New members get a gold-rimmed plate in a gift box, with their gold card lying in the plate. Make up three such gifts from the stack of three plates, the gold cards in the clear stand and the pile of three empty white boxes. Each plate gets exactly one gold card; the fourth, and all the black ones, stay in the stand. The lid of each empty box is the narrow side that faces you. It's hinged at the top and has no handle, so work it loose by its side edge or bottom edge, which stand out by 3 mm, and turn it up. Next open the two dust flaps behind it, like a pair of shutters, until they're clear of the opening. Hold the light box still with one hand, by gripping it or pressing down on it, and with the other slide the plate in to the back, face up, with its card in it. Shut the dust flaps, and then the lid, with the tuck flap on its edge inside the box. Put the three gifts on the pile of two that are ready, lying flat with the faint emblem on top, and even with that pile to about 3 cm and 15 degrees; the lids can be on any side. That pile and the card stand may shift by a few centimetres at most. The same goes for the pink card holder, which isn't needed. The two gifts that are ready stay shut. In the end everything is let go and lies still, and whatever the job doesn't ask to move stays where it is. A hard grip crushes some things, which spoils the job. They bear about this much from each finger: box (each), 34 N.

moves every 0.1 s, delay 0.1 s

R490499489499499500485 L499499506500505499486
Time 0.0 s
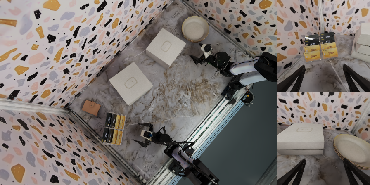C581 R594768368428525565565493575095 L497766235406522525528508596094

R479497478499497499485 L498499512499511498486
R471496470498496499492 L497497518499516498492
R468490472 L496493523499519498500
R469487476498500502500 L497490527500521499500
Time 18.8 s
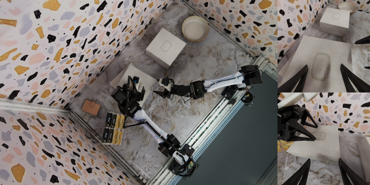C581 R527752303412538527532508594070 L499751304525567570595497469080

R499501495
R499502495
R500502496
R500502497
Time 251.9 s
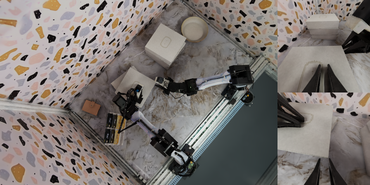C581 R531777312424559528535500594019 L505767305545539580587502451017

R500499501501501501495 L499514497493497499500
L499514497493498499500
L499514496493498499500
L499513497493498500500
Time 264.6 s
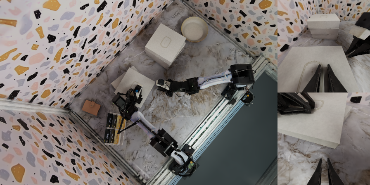C581 R534781305424564510522510597014 L505767305544539581587502451017

R506483511505506503500 L502514497493498499500
R506484511505506503500 L501514497493498499500
R506485511505506503500 L502513497493498499500
R507485512506507503500 L502514497493498499500
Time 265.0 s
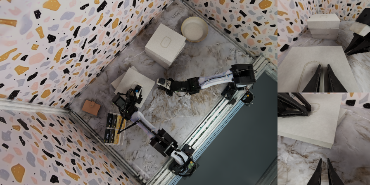C581 R535780308424563515525507596014 L505767305544539581587502451017

R507485513506507503500 L502514497493498499500
R506484512505506503500 L502514497493498499500
R505484509504505503500 L502514498493498499500
R505485507503504503500 L502514498493498499500
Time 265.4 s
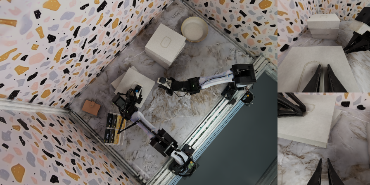C581 R536780310425563520529504596014 L505767305544539581587502451017

R504486505503503503500 L502513497493498499500
R504486504502503503500 L502513497493498500500
R504486504502502503500 L502514497493498499500
R504486504502502503500 L502514497493498499500
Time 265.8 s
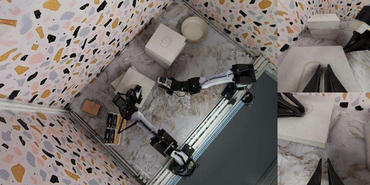C581 R536779311425562522530503595014 L505767305544539581587502451017

R502487503502502503500 L501514497493498499500
R501492501 L502514497493498499500
L502514497493498499500
R501502500 L502514498493498499500
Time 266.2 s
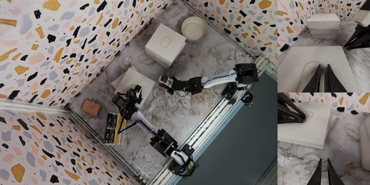C581 R537776311423560524532503595014 L505767305544539581587502451017

L502514497493498499500
L502514497493498500500
L502514497493498499500
R495502501501501500513 L502515497493498499500
R490504502501502500513 L502517497493498499500
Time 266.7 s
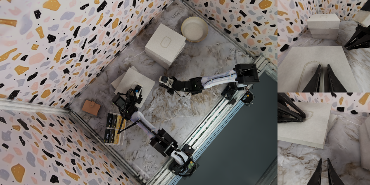C581 R537776311423560524532503595019 L505767305544539581587502451017

R489504502501502500508 L502517497493498499500
R486505502502502500500 L502517497493498499500
R486508502502502500500 L502517497493498499500
R486510502502502499500 L502517497493498499500
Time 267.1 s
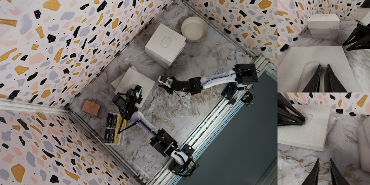C581 R534775312423558527534502594026 L505767305544539581587502451017

R487510501 L502517497493498499500
R490508500 L503517497493498499500
R493507499 L503517497493498499500
R494507499 L503517497493498499500
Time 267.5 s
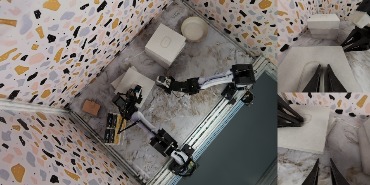C581 R533776313423558528535501594026 L505767305544539581587502451017

R494507499 L502517497493498499500
R492507500 L502517497492498499500
R492506501 L502517497492498499500
R493504503 L502517497492498499500
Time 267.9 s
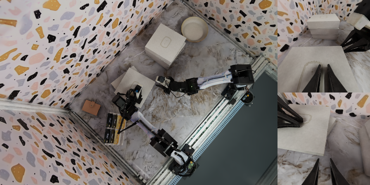C581 R531777313424558528535501594026 L505767305544539581587502451017

R493502504 L501517497493498499500
R495503503 L501517497493498499500
R498505502 L501517497493498499500
R498504502 L502517497492498499500
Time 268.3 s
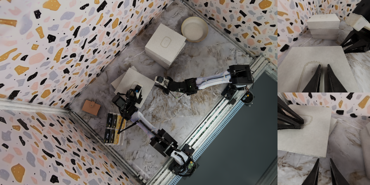C581 R530777312423558528535500594026 L505767305544539581587503451017

R498504502 L502517497492498499500
R498504502 L502517497492498499500
R498503502 L502517497493498499500
R498502502 L502517497492498499500
R499501502 L502517497492498499500
R499500503 L502517497492498499500
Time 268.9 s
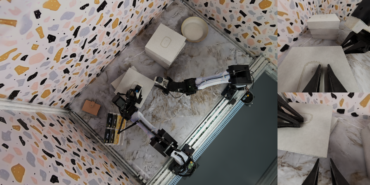C581 R530778312424559528534500594026 L505767305544539581587503451017

R499499503 L501517497492498499500
R499499503 L501517497492498499500
R499499503 L501516497492498499500
R500499503 L502516497492498499500
R500499503 L502517497492498499500
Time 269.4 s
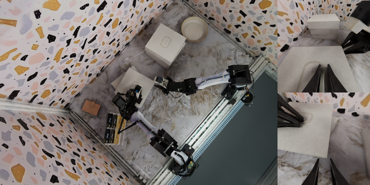C581 R529778312424559527534500594026 L505767305544539581587503451017

R500499502 L502517497492498499500
R500499502 L501517497492498499500
R500499502 L501517497492498499500
R500499502501501501495 L501517497492498499500
R500499502501501501495 L502516497492498499500
R500499502501501501494 L502517497492498499500
R500499502501501501494 L502517497492498499500
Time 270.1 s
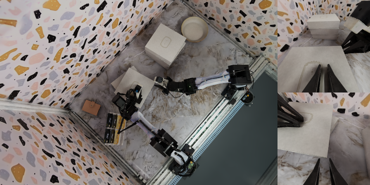C581 R529778312424559527534500594022 L504767305544539581587503451017

R500499502501501501494 L501517497492498499500
R500499502501501501495 L501517497492498499500
R500499502 L501517497492498499500
L502517497492498499500
